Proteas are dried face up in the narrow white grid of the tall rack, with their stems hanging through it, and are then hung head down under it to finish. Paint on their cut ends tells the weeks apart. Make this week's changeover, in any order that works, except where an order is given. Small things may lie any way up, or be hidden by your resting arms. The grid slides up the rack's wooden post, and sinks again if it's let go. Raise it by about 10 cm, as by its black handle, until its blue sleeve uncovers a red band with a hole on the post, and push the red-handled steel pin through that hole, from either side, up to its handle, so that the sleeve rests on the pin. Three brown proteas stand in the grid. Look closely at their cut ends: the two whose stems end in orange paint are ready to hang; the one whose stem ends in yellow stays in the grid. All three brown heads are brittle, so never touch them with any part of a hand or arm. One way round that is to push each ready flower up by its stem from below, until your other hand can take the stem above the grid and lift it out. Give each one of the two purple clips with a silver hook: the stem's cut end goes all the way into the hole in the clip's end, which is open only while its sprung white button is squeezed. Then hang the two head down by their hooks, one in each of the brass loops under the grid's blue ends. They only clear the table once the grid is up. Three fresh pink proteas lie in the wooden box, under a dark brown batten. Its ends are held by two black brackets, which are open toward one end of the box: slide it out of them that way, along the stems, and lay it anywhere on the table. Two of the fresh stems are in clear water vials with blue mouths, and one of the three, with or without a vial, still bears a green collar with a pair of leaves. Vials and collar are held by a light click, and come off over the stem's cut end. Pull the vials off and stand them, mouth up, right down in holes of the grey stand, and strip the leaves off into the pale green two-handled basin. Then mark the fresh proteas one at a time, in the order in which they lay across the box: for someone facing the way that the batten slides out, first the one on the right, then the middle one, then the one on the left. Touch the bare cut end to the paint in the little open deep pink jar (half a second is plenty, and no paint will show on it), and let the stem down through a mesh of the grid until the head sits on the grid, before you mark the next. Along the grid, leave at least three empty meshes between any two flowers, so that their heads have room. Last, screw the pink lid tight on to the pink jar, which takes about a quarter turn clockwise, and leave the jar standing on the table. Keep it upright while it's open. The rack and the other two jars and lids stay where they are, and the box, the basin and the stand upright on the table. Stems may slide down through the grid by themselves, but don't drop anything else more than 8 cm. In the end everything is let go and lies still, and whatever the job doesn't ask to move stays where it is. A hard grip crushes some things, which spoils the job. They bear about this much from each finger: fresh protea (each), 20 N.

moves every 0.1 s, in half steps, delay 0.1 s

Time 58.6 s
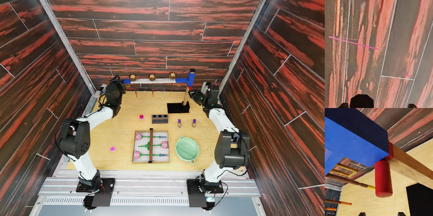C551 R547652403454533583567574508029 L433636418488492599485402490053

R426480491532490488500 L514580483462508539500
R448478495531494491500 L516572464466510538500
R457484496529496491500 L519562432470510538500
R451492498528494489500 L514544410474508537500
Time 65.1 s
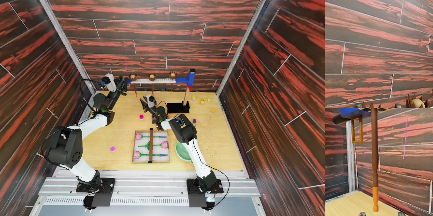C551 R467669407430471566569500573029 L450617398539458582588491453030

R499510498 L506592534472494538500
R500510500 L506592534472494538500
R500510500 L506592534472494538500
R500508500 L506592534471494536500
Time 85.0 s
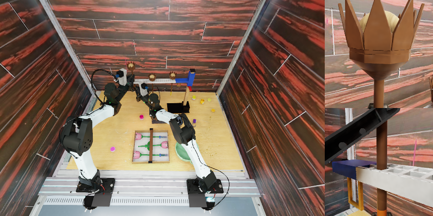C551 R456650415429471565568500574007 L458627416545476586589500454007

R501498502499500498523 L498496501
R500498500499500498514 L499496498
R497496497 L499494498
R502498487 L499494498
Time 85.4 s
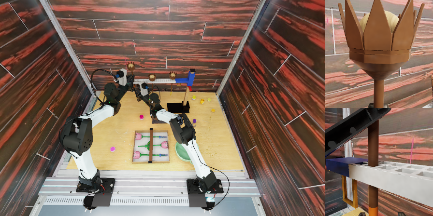C551 R457651416430473566569500573029 L458627416545477586589502454007

R508500479 L499494498
R533506457501498502515 L499492498
R554490437504498505515 L501490498
R589454429493506504508 L501478496
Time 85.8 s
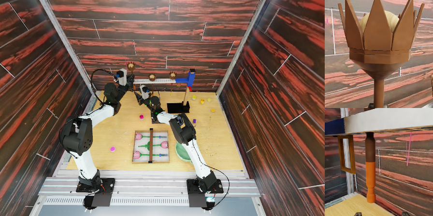C551 R461664412429483569569502572043 L458628416545477586589502454007

R611420433485516507500 L500464492
R627412442472524504500 L500444492
R632430453461530502500 L501424489503498495493
R632482460446532495500 L500406487506498494493
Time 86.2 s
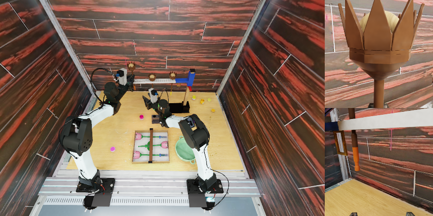C551 R481655403438493578577508563043 L458627417545480587589501454007

R633532462434534489500 L499396484508498493493
R630568460426534485500 L499392482510498493493
R629582458424534485500 L499394482508498493493
R628586453424534485500 L499396482506498494493
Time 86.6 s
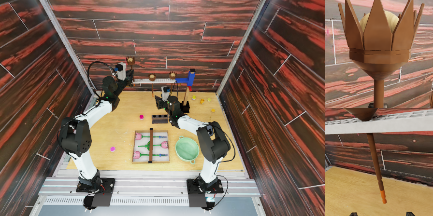C551 R503658399454521586589518543043 L458617417545479587589501454007

R628588448427534487500 L499400482506498494493
R627590444427532487500 L499414482505498494493
R624590441428532489500 L499426482505498494493
R624586441429532488500 L501446483505500494493
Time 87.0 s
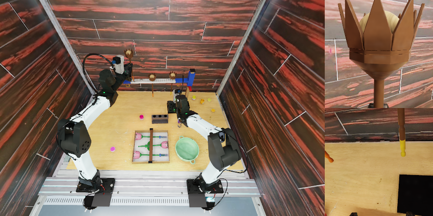C551 R525672394474554580596521518043 L458606417544478587589501455007

R618572443434532489500 L504462484
R617558445438532490500 L504470484
R617560445438532490500 L505468484505502496493
R611566445436532488500 L505466482505502496493
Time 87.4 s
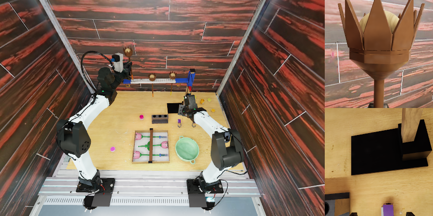C551 R546681388492577563599515494043 L457606418544479588590500456007

R606572443436530488500 L507464481507502496493
R586560445443524490500 L507462481506502494493
R572546449452520494500 L507460481508502493493
R547526461465514496500 L507458481508502493493
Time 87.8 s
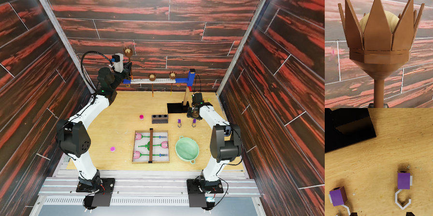C551 R563692383505592539597505476043 L457607418543480588590500456007

R530516470474510497500 L507460481508502493493
R511508480483506499500 L507458481508502493493
R500502487490504501500 L507458481508502493493
R495500491494502502500 L507460481508502493493
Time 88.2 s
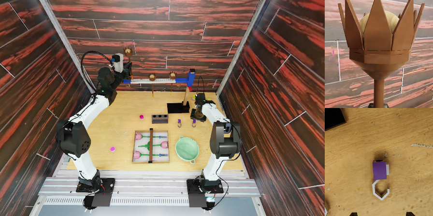C551 R567694380509595529596500472043 L457607418543480588590500456007

R494498495 L507460481508502493493
R493498498 L507460481508502493493
R493498498 L507460481508502493493
R493496498 L507460481508502493493
R493496498 L507460481508502493493
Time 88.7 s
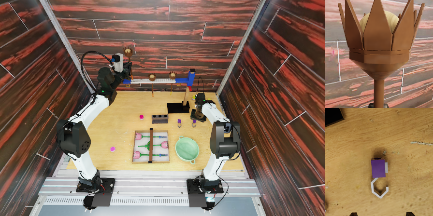C551 R567694379509595529596500472043 L457606418543480588590501456007

R493496498 L505464482507502496493
R493496498 L504474486505502496493
R494496500 L504488493
R494496500 L506500500
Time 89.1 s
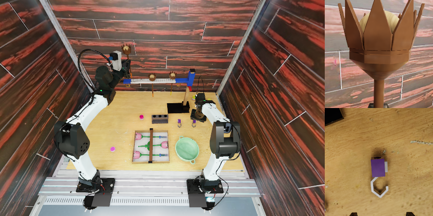C551 R567694379509596528596500472043 L456601415543476587590501456007

R494498500 L505506503
R494498500 L505508503
R494498500 L507508504
R494498500 L507508502
R494498500 L505508503
R494498500 L507510504
R494500500 L507510504
R494500500 L507510504
